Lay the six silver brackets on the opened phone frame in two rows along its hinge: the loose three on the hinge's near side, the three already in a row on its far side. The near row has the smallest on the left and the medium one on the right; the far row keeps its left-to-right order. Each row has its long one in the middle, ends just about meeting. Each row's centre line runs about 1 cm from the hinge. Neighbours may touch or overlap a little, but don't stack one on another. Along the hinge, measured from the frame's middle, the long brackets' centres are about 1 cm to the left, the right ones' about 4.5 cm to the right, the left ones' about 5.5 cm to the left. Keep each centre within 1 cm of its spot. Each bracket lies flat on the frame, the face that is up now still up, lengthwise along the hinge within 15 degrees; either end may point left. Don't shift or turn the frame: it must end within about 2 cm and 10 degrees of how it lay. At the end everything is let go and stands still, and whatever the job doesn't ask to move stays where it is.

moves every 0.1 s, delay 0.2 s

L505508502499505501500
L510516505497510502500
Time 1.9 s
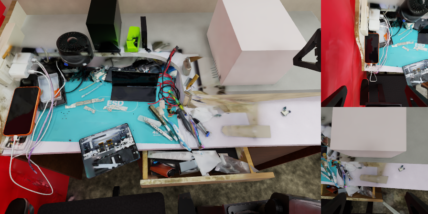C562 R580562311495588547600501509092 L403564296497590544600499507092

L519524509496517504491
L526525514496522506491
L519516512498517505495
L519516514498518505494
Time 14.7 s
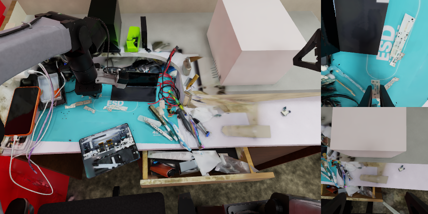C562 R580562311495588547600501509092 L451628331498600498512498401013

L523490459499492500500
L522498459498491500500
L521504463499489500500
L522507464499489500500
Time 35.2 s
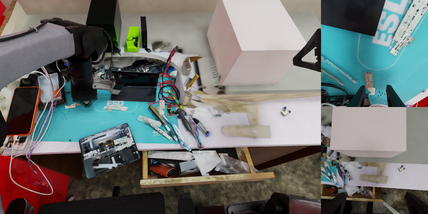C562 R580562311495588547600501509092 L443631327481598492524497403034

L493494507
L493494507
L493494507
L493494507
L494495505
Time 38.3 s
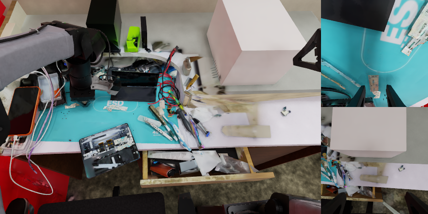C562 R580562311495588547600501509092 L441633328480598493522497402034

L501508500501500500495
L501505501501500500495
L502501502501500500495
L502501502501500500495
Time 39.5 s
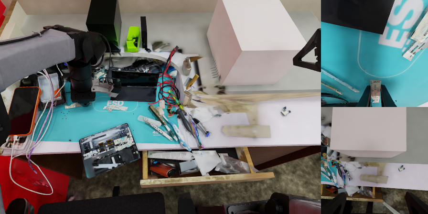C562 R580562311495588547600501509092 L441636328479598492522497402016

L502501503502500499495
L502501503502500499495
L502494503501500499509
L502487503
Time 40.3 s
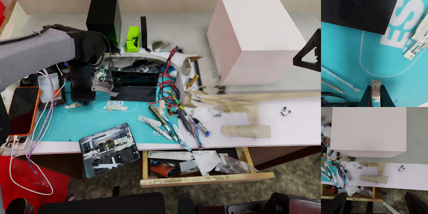C562 R580562311495588547600501509092 L441635328479598493522498402014

L498482492
L499482493
L499483494
L499484495
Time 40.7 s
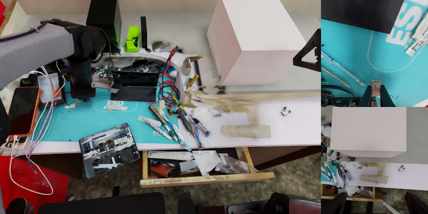C562 R580562311495588547600501509092 L441632330480598495521499402014

L499487496
L499490497
L500491500
L500492501
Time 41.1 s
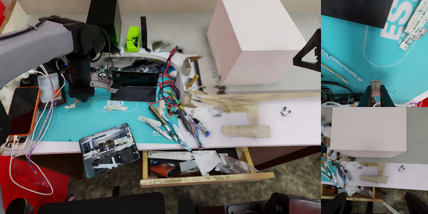C562 R580562311495588547600501509092 L441630328479597492522497402014

L500494502
L500497502
hold
hold
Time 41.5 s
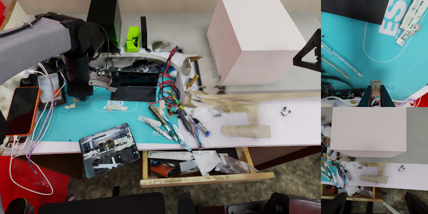C562 R580562311495588547600501509092 L441628328479598493522497402014

L500502501
L500502501
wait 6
L505493494501499500500
L509485487501498500500
L516483474500496500500
L521485462499495500500
L523493456497495501500
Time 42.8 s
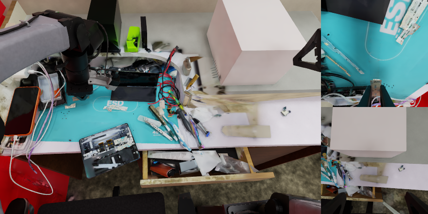C562 R580562311495588547600501509092 L441626328480598495522500402014

L524501454496494501500
L523506454497492501500
L523507454497492500500
L525508457499492499500
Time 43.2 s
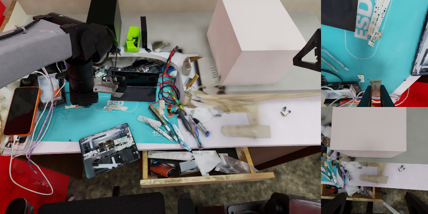C562 R580562311495588547600501509092 L448622317479598495524500403014

L527509461501492499500
L527512462501491499500
L524514466501491499500
L520514472501492499500
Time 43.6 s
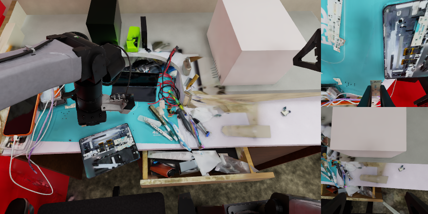C562 R580562311495588547600501509092 L454623303478597492527498404014

L516513477501492499500
L514512481501493499500
L511510484501494498500
L508511488501496499500
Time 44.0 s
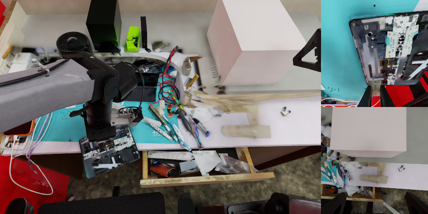C562 R580562311495588547600501509092 L460626295479597491531498405014

L506511490501496499500
L506512492501497499500
L505513492
L505513492
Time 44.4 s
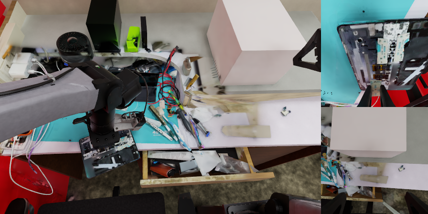C562 R580562311495588547600501509092 L461628292479597491534499406014

L505513492
L504511492
L503509493
L502508493
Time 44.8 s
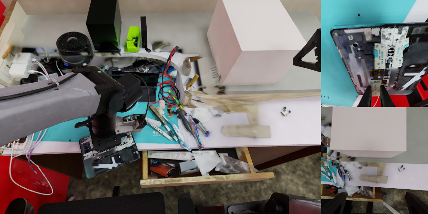C562 R580562311495588547600501509092 L462630291480598492534500406014

L502507493
L502507493
L502505494
L501503497
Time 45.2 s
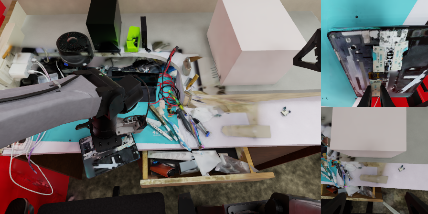C562 R580562311495588547600501509092 L463631291480598493535500406014

L500502499
hold
hold
hold
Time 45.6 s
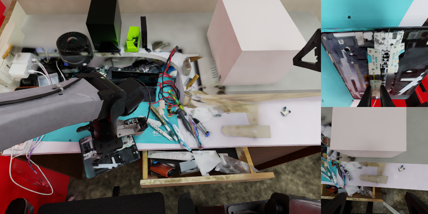C562 R580562311495588547600501509092 L463632290481598492536499407014

L499501499499500500514
L499501499499500500506
hold
hold
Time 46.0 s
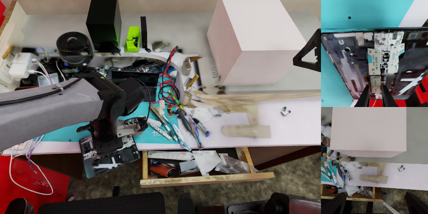C562 R580562311495588547600501509092 L463632290481598492536499407022

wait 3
L500491503500503500500
L500481505500506499500
L502475519501512496505
L504470532501518494505
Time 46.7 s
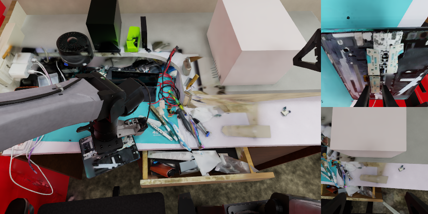C562 R580562311495588547600501509092 L463632290481598491535499406021

L505473543502521492507
L504482544500524492505
L503494541498526494507
L503502539497527495500
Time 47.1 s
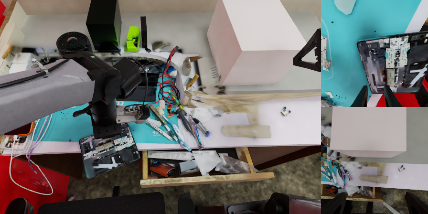C562 R580562311495588547600501509092 L466625300488599498523501403028

L502503526497521497500
L503503524497519496500
L504503522498518496500
L504504525498516496500
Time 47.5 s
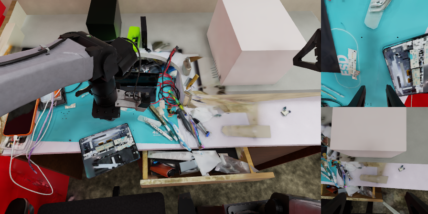C562 R580562311495588547600501509092 L466624312493600500504500400034

L502505520498514497500
L502507516498510498500
L502508511498507499500
L502509510498504499500
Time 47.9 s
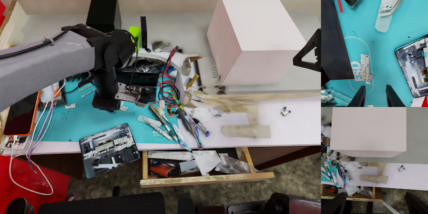C562 R580562311495588547600501509092 L468625319497600500490500401034

L502509510498503499500
L502508512
L502508513
L502508512
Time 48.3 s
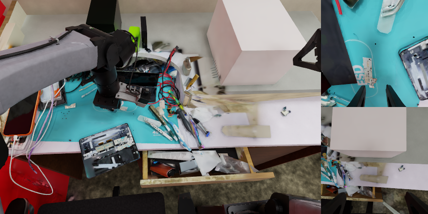C562 R580562311495588547600501509092 L468627321498600499486499401034

L502507509
L502505508
L502503507
L502502507
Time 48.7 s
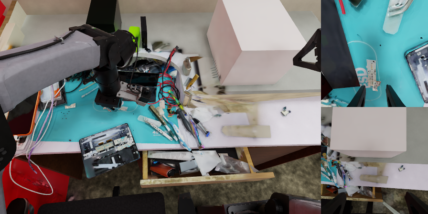C562 R580562311495588547600501509092 L468629322498600498486498401034

L501502507
L501503506
L500503504
L500502501
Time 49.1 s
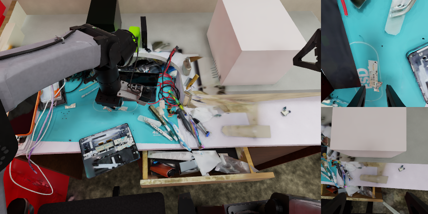C562 R580562311495588547600501509092 L469629323498600499485498401034

hold
hold
hold
hold
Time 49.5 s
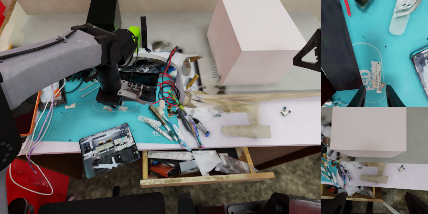C562 R580562311495588547600501509092 L469630324499600499485498401034

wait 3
L501503498500499501507
L502506498500499501507
L502509498
L501512498
L500515499
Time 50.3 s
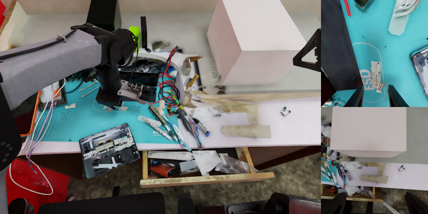C562 R580562311495588547600501509092 L469630324499600498485498401040

L500517499
L500518500
L501517500
L501515501
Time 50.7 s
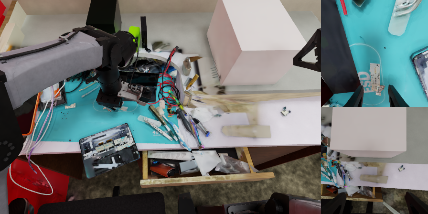C562 R580562311495588547600501509092 L469632324498600497485497401040

L501513501
L501512500
L501510500
L501509500
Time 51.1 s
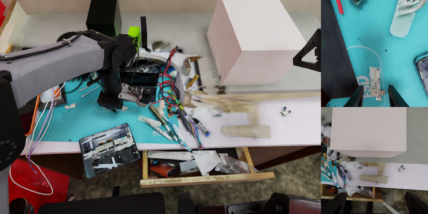C562 R580562311495588547600501509092 L469634324498600497484497401040

L501509500
L501509500501498500495
L500507500501498500495
L501504500501499500495
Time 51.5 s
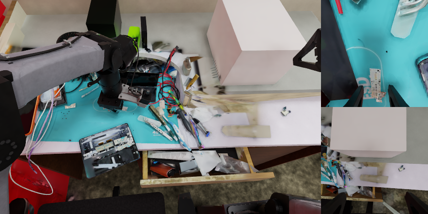C562 R580562311495588547600501509092 L469635324498600498485497401039

L501501501501499500495
L501501500501500500495
L500501499500500500495
L500501498500500500495
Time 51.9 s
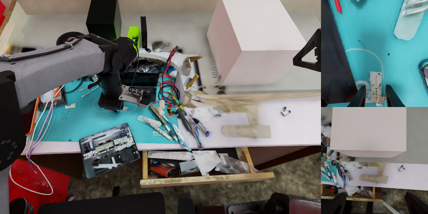C562 R580562311495588547600501509092 L469636324499600498486498401032

L500501498499500501495
L500501498500500500495
L500501499500500500495
L500501499500500500495
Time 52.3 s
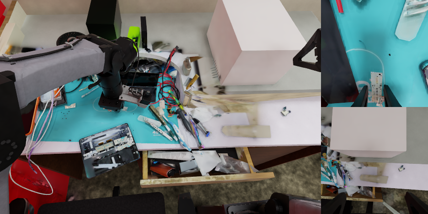C562 R580562311495588547600501509092 L469636324499600499486499401025

L500501500500500500495
L500501500500500500495
L500501500500500500495
L499501500500500500495
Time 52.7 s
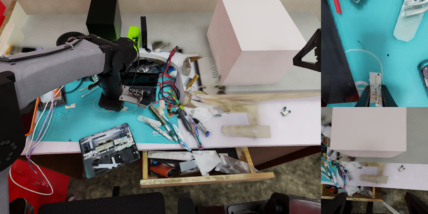C562 R580562311495588547600501509092 L469636324499600499486498401019

L499501501500500500495
L499501501500500500495
L499501501500500500495
L499494501500500500509
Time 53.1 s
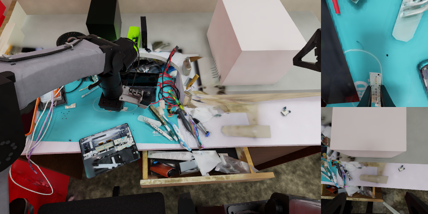C562 R580562311495588547600501509092 L469636323498600498486498401015

L499486501
L500478501
L499470501
L500470501
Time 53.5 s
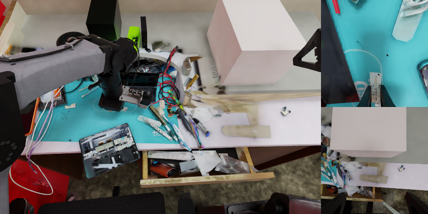C562 R580562311495588547600501509092 L469636323498600498486498401015

L500474502
L499478500
L499480500
L500480502
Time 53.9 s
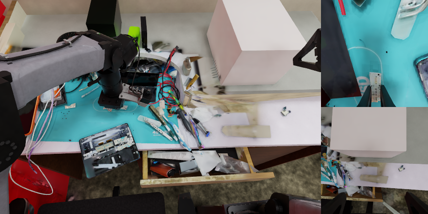C562 R580562311495588547600501509092 L469634324498600498486497401015

L500480502
L500482502
L499487500
L499490500
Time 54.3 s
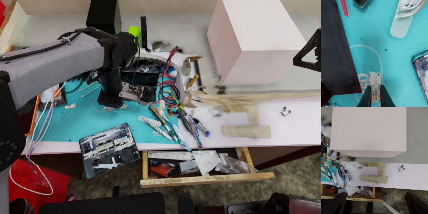C562 R580562311495588547600501509092 L469632324498600497486497401015

L499491501
L500492503
L501494503
L501498502
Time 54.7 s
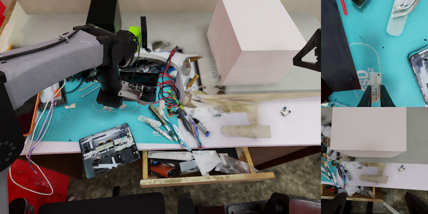C562 R580562311495588547600501509092 L469630323498600497486497401015

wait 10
L499494493500497500500
L499487486500493500500
L496485472500487500500
L496486459500484500500
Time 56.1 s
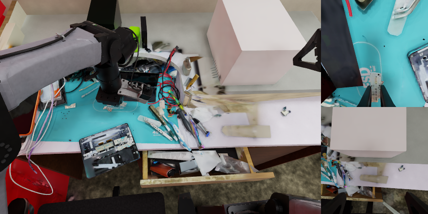C562 R580562311495588547600501509092 L469628323498600498487498401015

L497492462499485500500
L500499465501484500500
L500505466501482499500
L499508464500482499500
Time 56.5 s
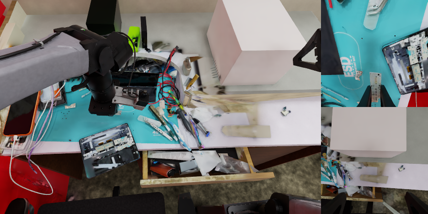C562 R580562311495588547600501509092 L467623312498600498499498400015

L500507464502482499500
L501508466503481498500
L501509467502482498500
L501511472502483498500
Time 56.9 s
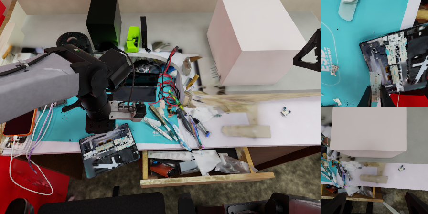C562 R580562311495588547600501509092 L465624301497600497512497401015

L503512479502485498500
L503512482502487498500
L503510486502489498500
L503508490502491498500
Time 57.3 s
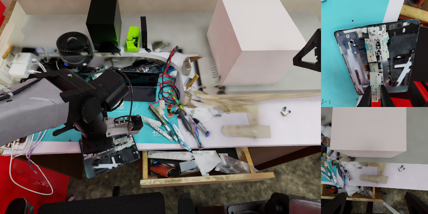C562 R580562311495588547600501509092 L463627289497600497527498404015

L503509494501493498500
L503511497501495499500
L503512497501497499500
L503513496
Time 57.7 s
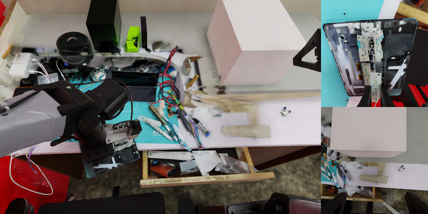C562 R580562311495588547600501509092 L463628285498600498534499406015

L502514496
L502513497
L502510498
L503507498
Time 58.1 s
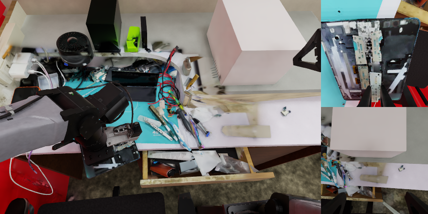C562 R580562311495588547600501509092 L463630285498600498535499406015

L502506498
L502506498
L501506498
L501506498
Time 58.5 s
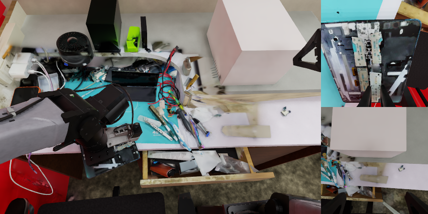C562 R580562311495588547600501509092 L463631285499600499535500406015

L501506498
L501504499
L500503499
L500502499
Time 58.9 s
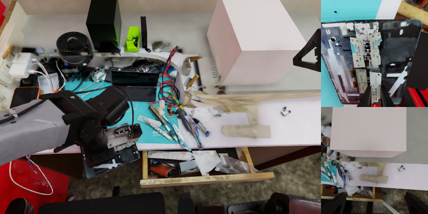C562 R580562311495588547600501509092 L463632284499600499536500407015

L499502499
hold
hold
L500501499499500500514
L500501499499500500506
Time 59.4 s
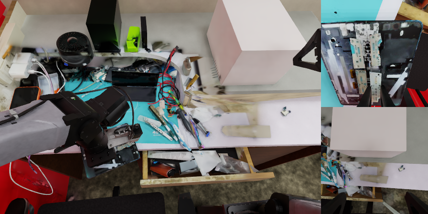C562 R580562311495588547600501509092 L463632284499600500536500407015

hold
hold
hold
hold
